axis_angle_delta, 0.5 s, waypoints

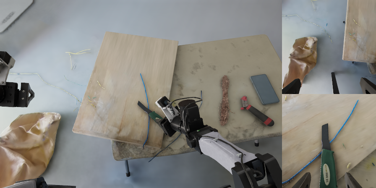R 313 -118 69, 49 53 -69, 72 -69 -2, 53. L 274 350 313, 44 -1 -90, -3 -100 0, 92. Camera -5 -47 904, 45 2 -89, 5 -100 0

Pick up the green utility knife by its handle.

right position: 0.7 0.2 0.9; rotation: 0.32 -0.94 -0.15 2.8; gripper: 5.4
left position: 0.0 0.0 0.0
